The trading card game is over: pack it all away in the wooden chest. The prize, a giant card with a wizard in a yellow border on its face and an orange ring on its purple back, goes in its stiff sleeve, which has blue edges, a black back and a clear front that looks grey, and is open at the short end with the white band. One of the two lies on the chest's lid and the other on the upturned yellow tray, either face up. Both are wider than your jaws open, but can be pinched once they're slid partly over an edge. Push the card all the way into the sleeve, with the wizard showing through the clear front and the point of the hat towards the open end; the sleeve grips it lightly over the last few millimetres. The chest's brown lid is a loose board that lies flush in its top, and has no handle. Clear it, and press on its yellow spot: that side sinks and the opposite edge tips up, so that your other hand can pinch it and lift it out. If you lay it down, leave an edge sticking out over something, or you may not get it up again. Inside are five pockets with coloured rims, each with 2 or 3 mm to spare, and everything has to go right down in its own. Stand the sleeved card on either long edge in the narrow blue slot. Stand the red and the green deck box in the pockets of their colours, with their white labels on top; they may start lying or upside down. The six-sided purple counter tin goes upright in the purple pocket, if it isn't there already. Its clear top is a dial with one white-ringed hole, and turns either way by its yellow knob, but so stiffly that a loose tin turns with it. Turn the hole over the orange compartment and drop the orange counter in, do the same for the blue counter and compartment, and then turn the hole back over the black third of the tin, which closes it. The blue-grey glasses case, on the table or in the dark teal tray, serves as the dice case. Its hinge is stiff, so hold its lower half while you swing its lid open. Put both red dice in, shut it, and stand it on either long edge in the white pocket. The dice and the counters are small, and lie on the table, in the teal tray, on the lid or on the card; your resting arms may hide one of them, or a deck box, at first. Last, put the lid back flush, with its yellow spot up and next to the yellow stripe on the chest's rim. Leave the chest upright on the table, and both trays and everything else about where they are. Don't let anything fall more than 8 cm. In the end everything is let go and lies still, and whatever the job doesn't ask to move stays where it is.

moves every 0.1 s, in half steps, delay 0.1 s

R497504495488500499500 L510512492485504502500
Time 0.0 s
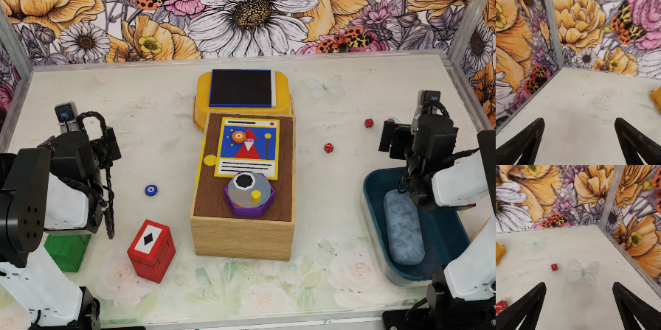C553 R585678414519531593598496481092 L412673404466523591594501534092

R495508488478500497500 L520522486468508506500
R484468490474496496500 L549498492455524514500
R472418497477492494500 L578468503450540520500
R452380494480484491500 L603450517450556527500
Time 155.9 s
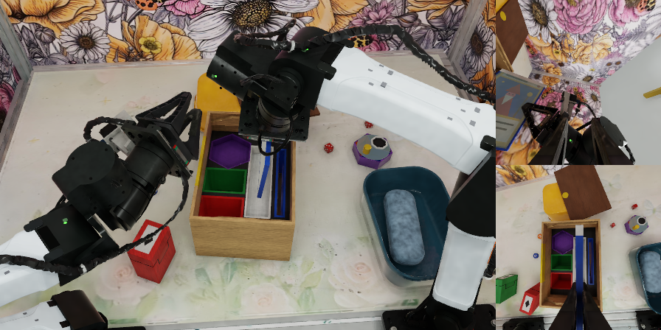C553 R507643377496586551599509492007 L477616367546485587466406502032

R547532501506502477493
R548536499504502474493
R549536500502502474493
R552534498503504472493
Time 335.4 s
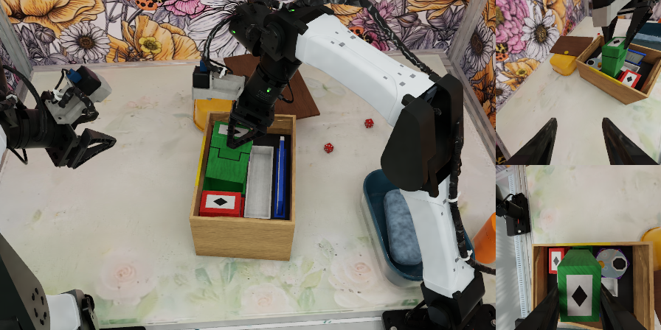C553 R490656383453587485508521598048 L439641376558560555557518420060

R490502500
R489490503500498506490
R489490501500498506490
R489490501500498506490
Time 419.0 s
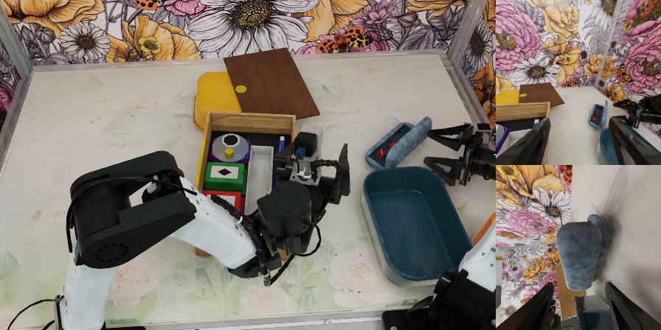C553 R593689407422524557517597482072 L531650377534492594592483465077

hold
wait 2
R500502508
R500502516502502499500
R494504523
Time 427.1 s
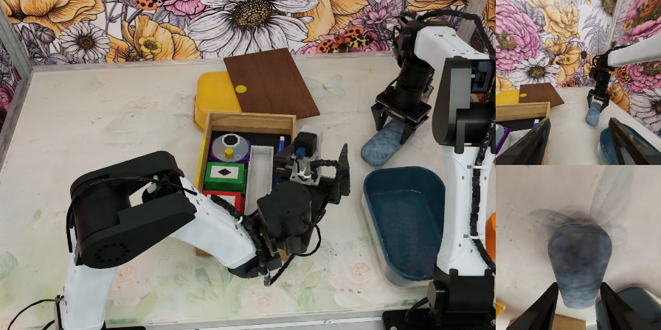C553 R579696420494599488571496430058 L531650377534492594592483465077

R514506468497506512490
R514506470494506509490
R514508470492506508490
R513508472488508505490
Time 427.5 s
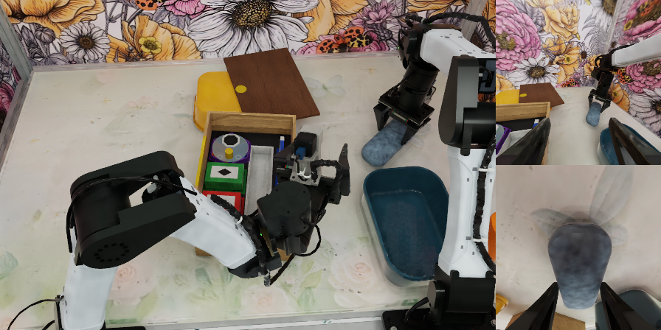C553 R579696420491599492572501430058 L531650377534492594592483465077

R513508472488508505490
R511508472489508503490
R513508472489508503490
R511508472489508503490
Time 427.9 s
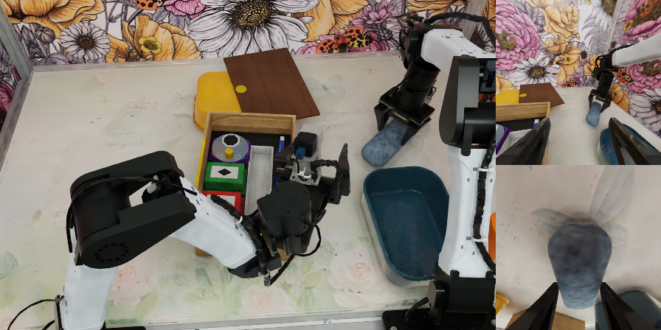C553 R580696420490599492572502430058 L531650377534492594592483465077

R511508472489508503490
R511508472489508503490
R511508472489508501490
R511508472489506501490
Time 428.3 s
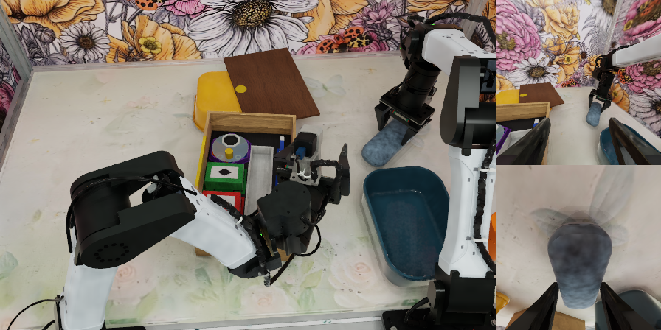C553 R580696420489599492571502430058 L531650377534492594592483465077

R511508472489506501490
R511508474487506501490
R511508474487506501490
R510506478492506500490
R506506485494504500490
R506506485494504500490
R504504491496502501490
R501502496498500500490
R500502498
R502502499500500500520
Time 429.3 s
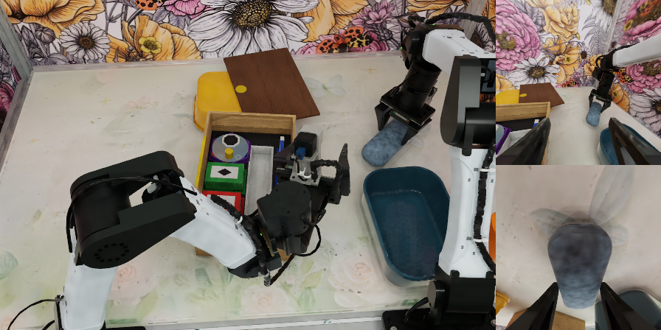C553 R580696420489599492571503430058 L531650377534492594592483465077

R502502499500500500520
R502502499500500500518
hold
hold
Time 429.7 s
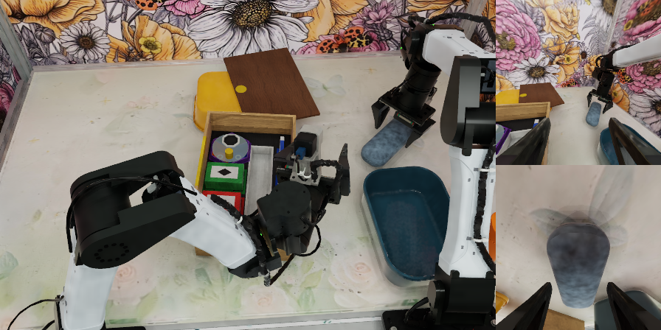C553 R580696420489599492572502430076 L531650377534492594592483465077

hold
hold
hold
hold
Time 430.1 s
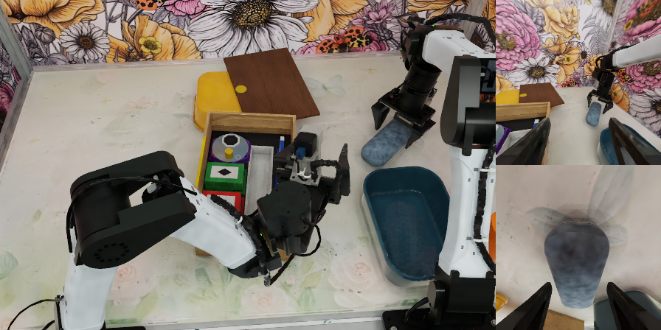C553 R580697419489599492572502430076 L531650377534492594592483465077

hold
R500500506505504495500
R501504511511506490500
R493504504514506485500
R485496502519504480500
R484478506521502483500
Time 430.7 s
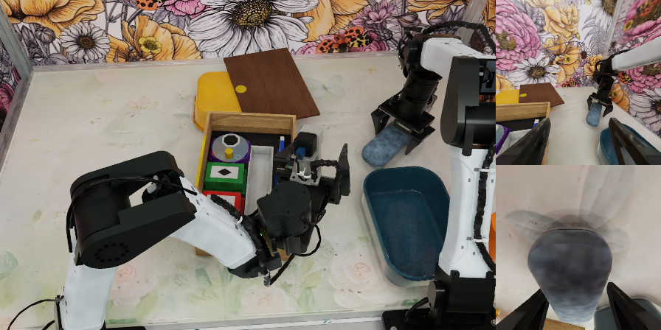C553 R580702417494599491570498429076 L531650377534492594592483465077

R483468512522502485500
R488468516521502489500
R489474510516502492500
R486478505512500493500
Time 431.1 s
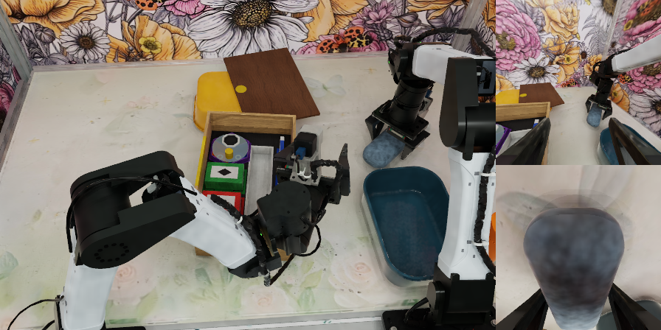C553 R579703415499600496570498428076 L531650377534492594592483465077

R485474509512500495500
R486474507511498497500
R487476503509498498500
R489476501507498498500
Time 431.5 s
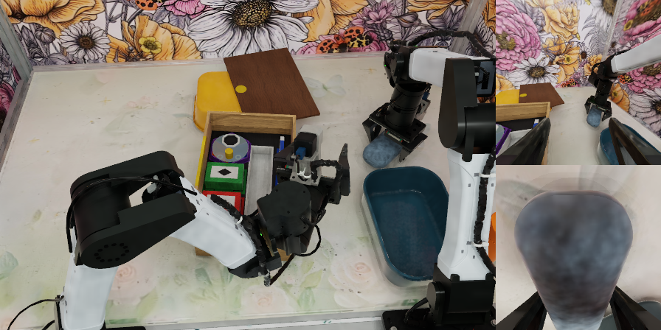C553 R578703415500600497570498429077 L531650377534492594592483465077

R489476503507498498500
R489476503507498498500
R489476503507498498500
R491476504507498498500
R491476504507498498500
R493476504506500500500
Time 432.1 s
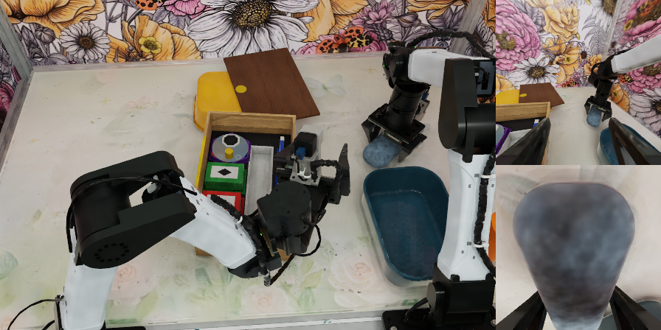C553 R577703414501600497571497429077 L531650377534492594592483465077

R497480505
R501490504
hold
hold
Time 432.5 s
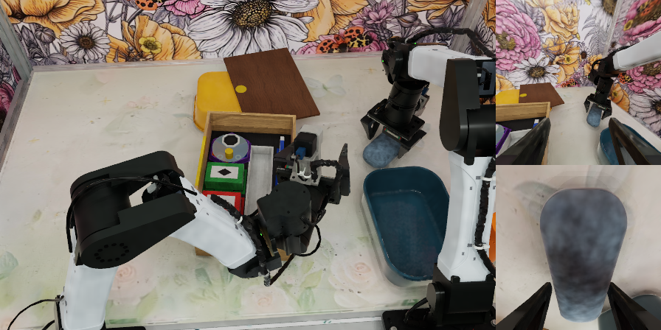C553 R576700415501600500571499429077 L531650377534492594592483465077

hold
R502502500500500500460
R502502500500500500460
R500502500500500500460
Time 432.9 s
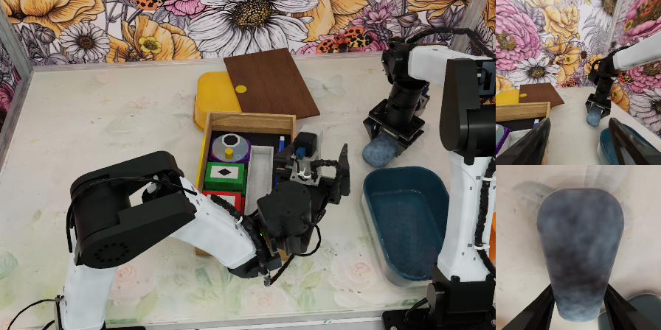C553 R576700415501600499570499429063 L531650377534492594592483465077

R500502500500500500460
R500502500500500500460
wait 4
R501492494496500499490
R501482488494498500490
R497458495498492501490
R494436500501488502490
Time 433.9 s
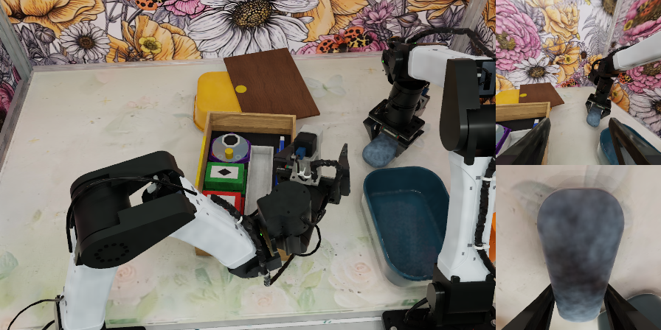C553 R576700414501600498571498429063 L531650377534492594592483465077

R481422520515474506490
R468416537527462509490
R457422541534452511490
R448430545538446512490
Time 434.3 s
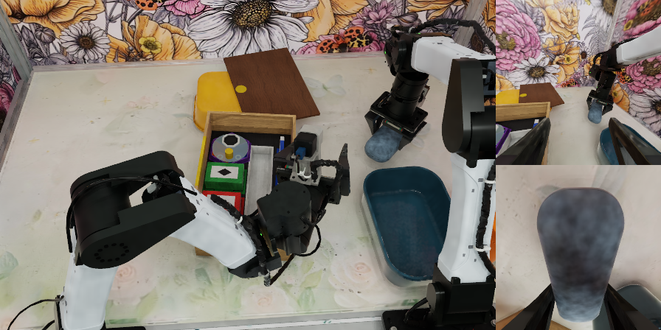C553 R575692415500600503579502439063 L531650377534492594592483465077

R446440542538444512490
R445450538537444509490
R446456534537446507490
R444454534537446507490
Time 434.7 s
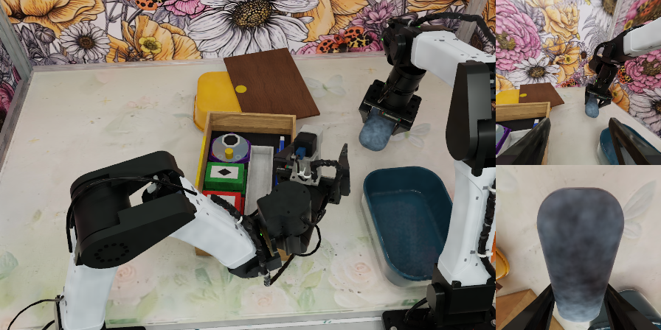C553 R569686419495599515590511458063 L531650377534492594592483465077

R444450535541444508490
R445444538544444507490
R443444537546444505490
R441440537546444505490
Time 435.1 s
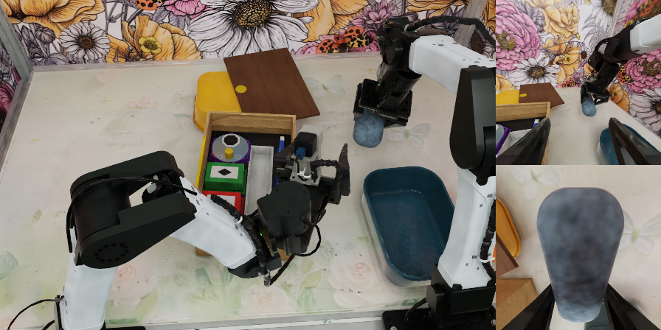C553 R564683420490596525597515482063 L531650377534492594592483465077

R439440536547444503490
R439438536549446504490
R440436535550446504490 L498500501
R440432533550446504490
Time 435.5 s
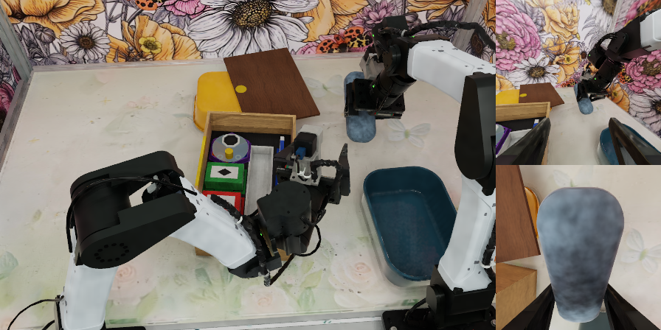C553 R558679421483592535599515508063 L531650377534492594592483465077

R440428533553446503490 L499490485500502494500
R438426532553446501490 L499480469499504489500
R437424530555446501490 L505456437496510483500
R436422527555446501490 L508432409496516476500
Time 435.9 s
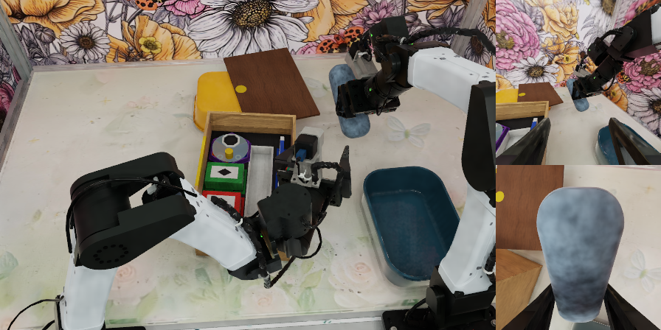C553 R552675421476586544594510532063 L532650375536492593591481463077

R436422523558448500490 L520418396493522480500
R436418523558448500490 L528426394489528487500
R437416519560448500490 L550446407485534511481
R437412519562448501490 L572456419485538529481
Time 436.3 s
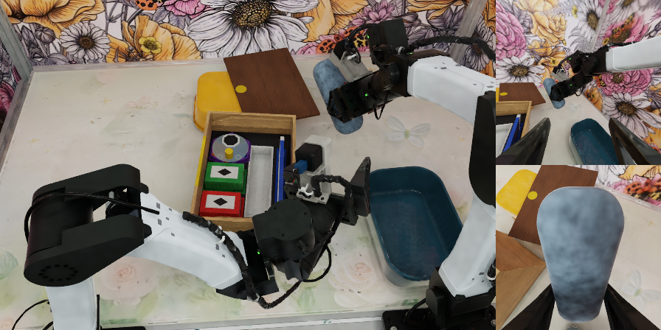C553 R546671421468579552585499553063 L536636357548489587582469451073

R438412516562450499490 L587464449481544551489
R437410513564450499490 L590476471476548570500
R437406511565450497490 L561502505467546584500
R440406510565452497490 L527526531460540595500
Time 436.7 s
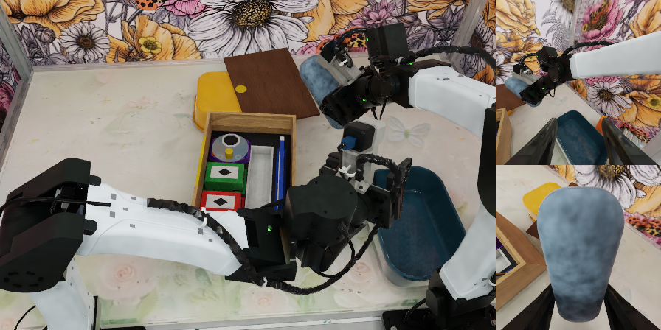C553 R540666419459570559570482570063 L551621350567508574573480435059

R440404508566452498490 L471554550451528597500
R439404503568454498490 L434578550445520598500
R440404500568454498490 L393596539442510591500
R441400498568454498490 L367592529442502583500
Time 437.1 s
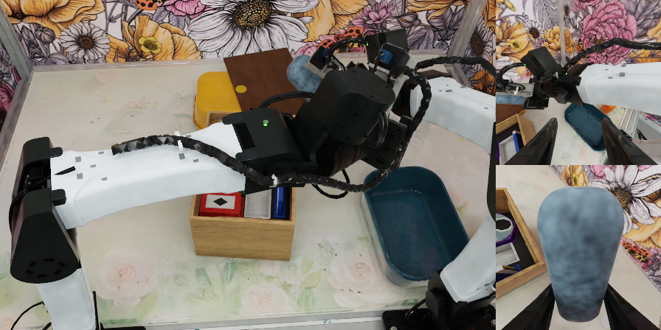C553 R536662417452562562556466576063 L548617361566540564572491431059

R443398496570456499490 L352582517446494569500
R444396492570458499490 L347564511453486558500
R443400488573458497490 L346560505461482550500
R444398486573458497490 L347552501466478545500
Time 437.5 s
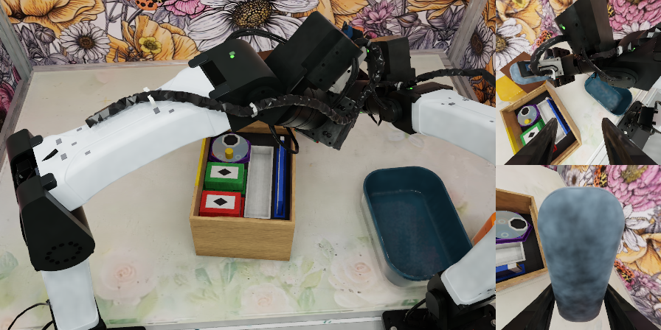C553 R530656414443550565537445575063 L525626368543574552578499438059

R447398483575460498490 L352540498474476539500
R449398481575462498490 L353526496482474533500
R450398477575462498490 L370522492487476526500
R450398475577462498490 L385526492492478525500
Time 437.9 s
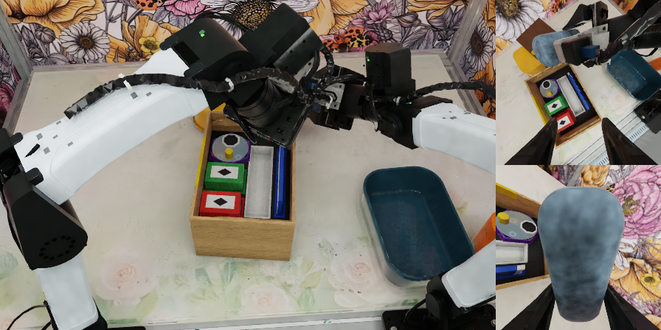C553 R526652411437541566523429567063 L508631369526584547584504446059

R453398474577464498490 L415524495495482521500
R454400470579466499490 L437520497498486518500
R455400466579468499490 L457512500499490512500
R455400464580468501490 L467506498500492508500
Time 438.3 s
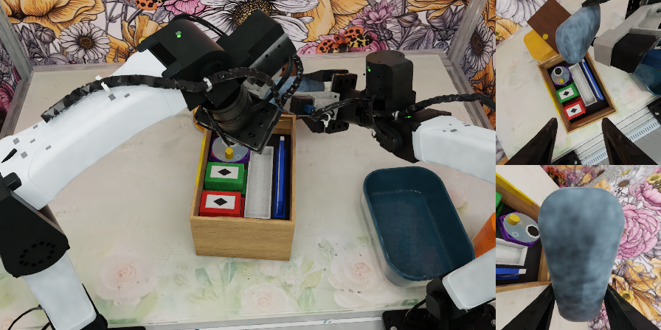C553 R520648406428529564508413548063 L497635368517588545587509451059

R458400461580470501490 L473500500500494506500
R461400459582470502490 L475500500500494506500
R461402457584472502490 L475500500500494506500
R462402455584474502490 L475500500500494506500
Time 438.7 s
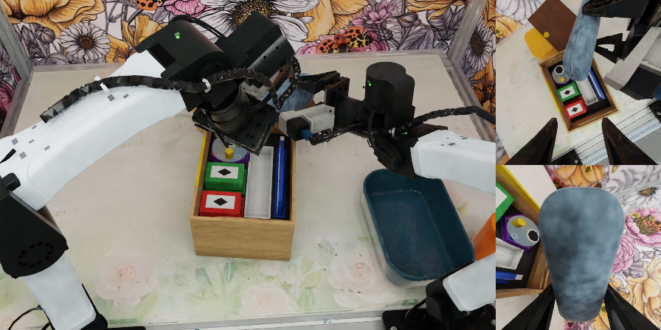C553 R516645401423519561499404528063 L497635369516588545587509452059

R462408453585476505490 L480500499500496506500
R465408450585478507490 L486500499
R465414452582480508490 L492502500
R466420454580484510490 L496502499
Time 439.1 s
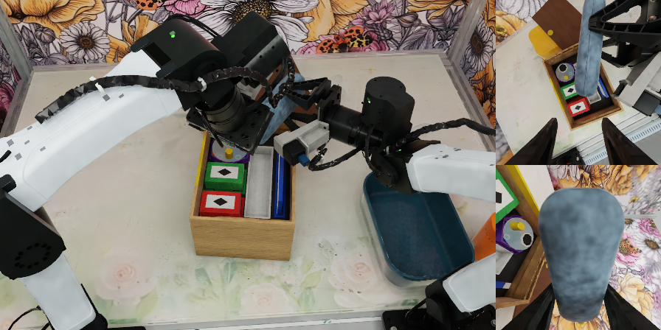C553 R511642394417505555492400498063 L494635368513588546588511454059

R462442462572486510490
R459466467562488509490
R460490478543490509490
R465500483531490508490
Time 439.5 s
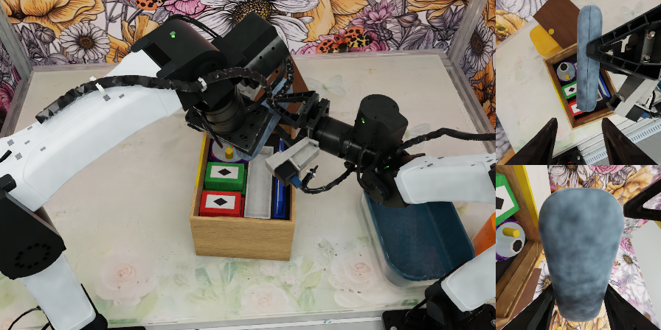C553 R505645389412498548490403478063 L494635368513588546588511454059

R480478491526494511490
R489458495525498515490
R495444495525498516490
R495446497523498516490
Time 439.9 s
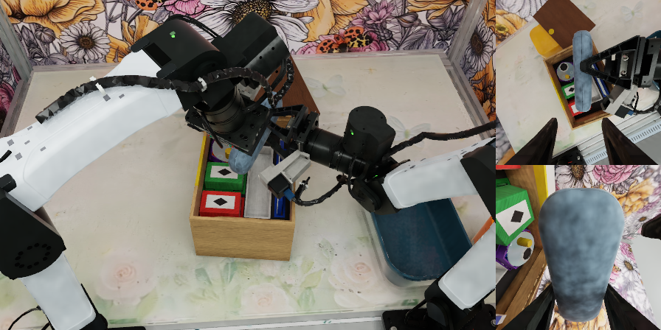C553 R503649388411498547490403476063 L494635368513588546588511454059

R497452497521498514490
R497456497519498513490
R497458497517498513490
R497462497516498510490
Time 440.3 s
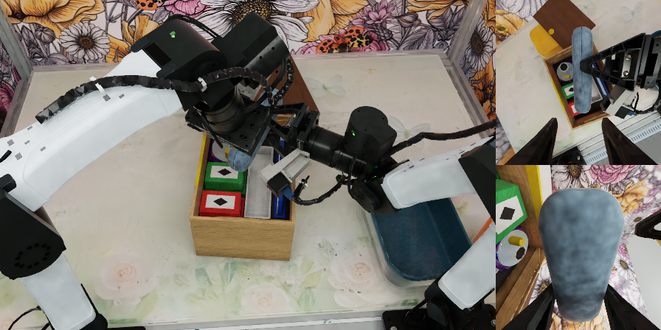C553 R502646388412494546492404472063 L494635368513588546588511454059

R499466498514500510490
R499472498511500507490
R499482498507500504490
R500490500
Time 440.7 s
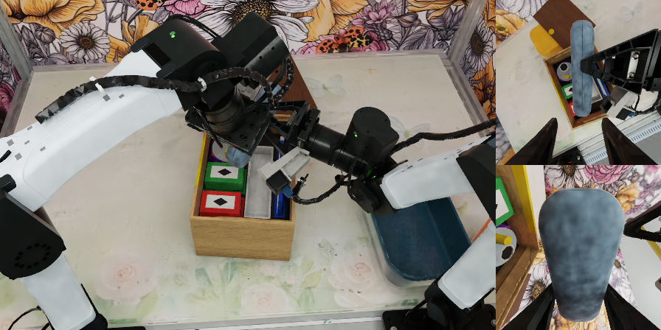C553 R502643388412489545496406467063 L494635368513588546588511454059

R500494502
R500496502
R500496502
R500496502
R500496502
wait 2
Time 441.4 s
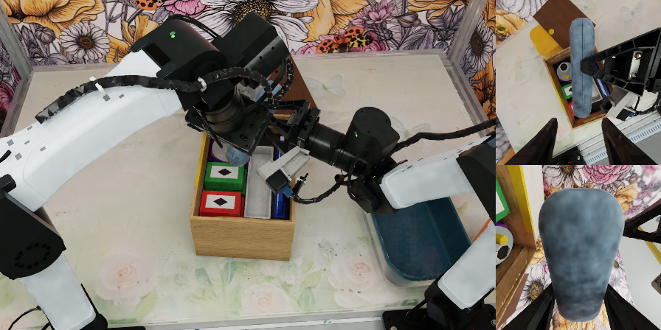C553 R502642388412488545496406466063 L494635368513588546588511454059

hold
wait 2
L502504507503498503500
L503508511505494505500
L510520519506492510500
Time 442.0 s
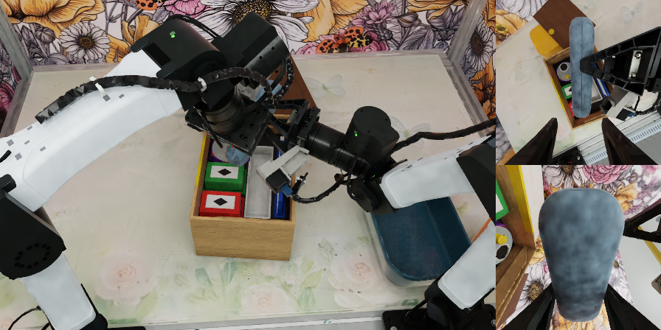C553 R502642388412488545496406466063 L493635369512588546588512454059

L516532527507492512500
L519532523505496512500
L519538523504498509500
L517534523
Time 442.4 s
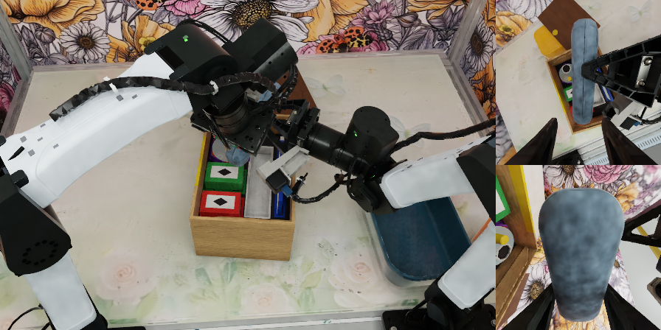C553 R502643388412489546495406467063 L495638371508587549589516457059

L516532520
L514532520
L510532519
L508532518
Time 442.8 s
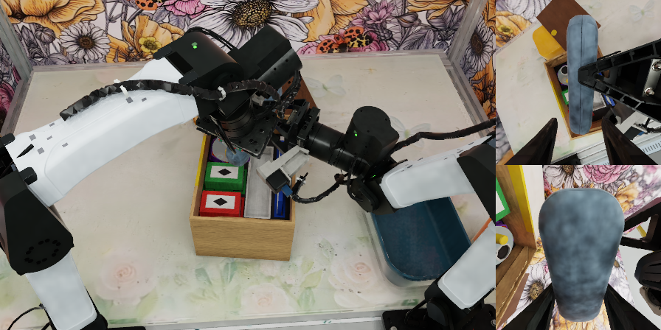C553 R502642388412488545495406467063 L496640372508587549589516457059

L508528518499500504500
L504526517499500506500
L501528515498500508500
L499528512496500507500
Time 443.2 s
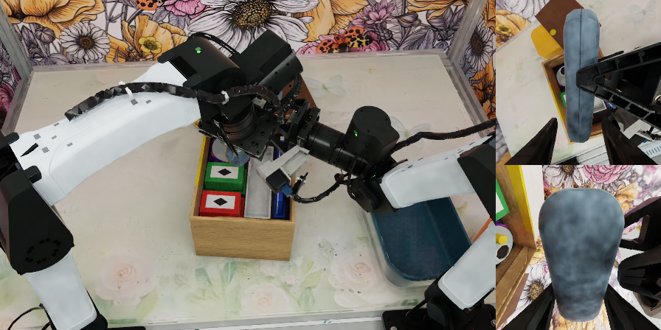C553 R502642388412488545495406467063 L496643373508587549589516458059

L501526511496502507500
L501520511499502506500
L504518507499502506500
L504518507499502506500
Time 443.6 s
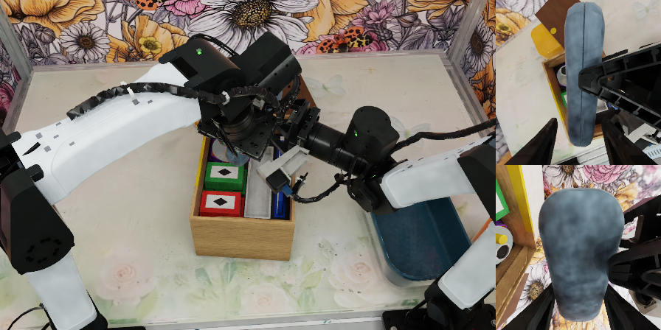C553 R502642388412488545495406467063 L496644373507587549589517458059

L504516507
L504514507
L501510504
L499504504
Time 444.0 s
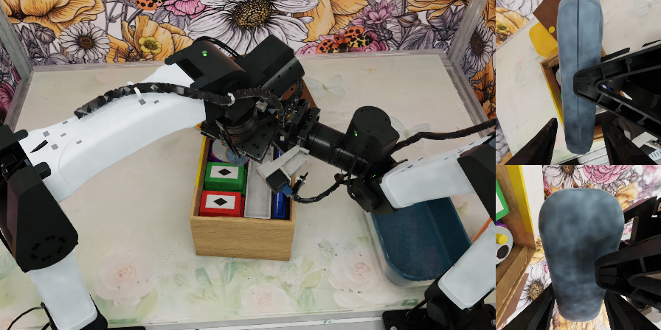C553 R502642388412488545495406467063 L496646374506587548588518457059

hold
hold
L498500500500498500460
L498500500500498500460
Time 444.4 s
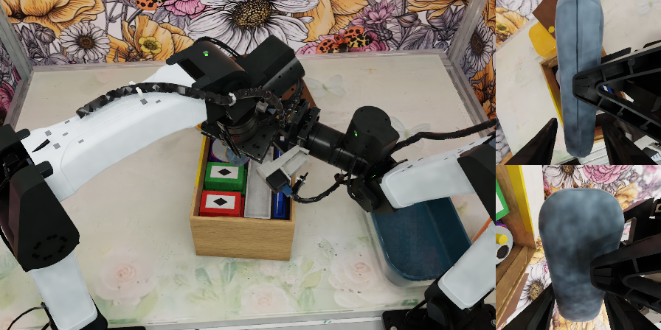C553 R502642388412488545495406467063 L496646374506587548588518457040

L498500500500498500461
L498500500500500502463
L498500500500500502463
L498500500500500502463
